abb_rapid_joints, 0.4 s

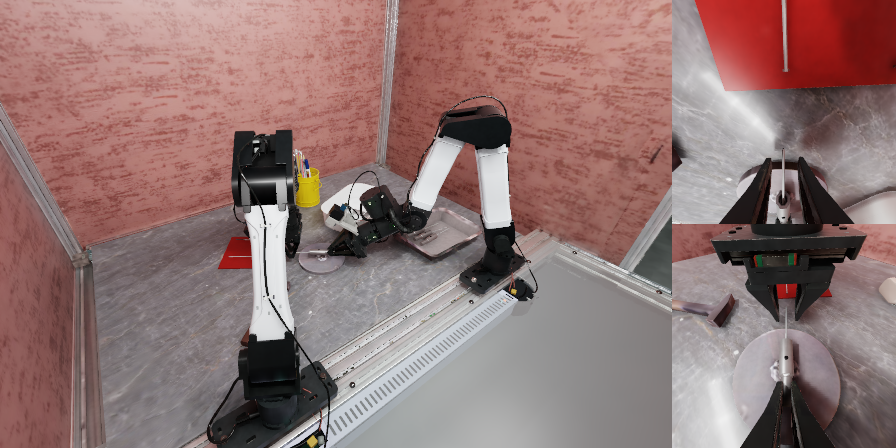R joints 42 108 32 44 -11 -5, 291 1 30, 49 69 -53, 81 -58 -1, 11. L joints -29 126 95 -59 2 -84, 358 92 26, -2 -4 -100, 82 -57 0, 29. Camera -270 375 561, 69 -47 -55, -57 -82 0
T_ROB_R: MoveAbsJ [41.7,107.9,32.1,43.7,-11.1,-4.8], vmax, fine, tool0;
T_ROB_R: g_MoveTo 11.3;
T_ROB_L: MoveAbsJ [-28.8,125.9,95.0,-58.5,2.3,-84.4], vmax, fine, tool0;
T_ROB_L: g_MoveTo 29.2;

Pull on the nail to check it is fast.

T_ROB_R: g_MoveTo 0.0;
T_ROB_L: MoveAbsJ [-29.4,126.4,95.3,-59.1,-0.3,-85.2], vmax, fine, tool0;
T_ROB_L: g_MoveTo 28.1;
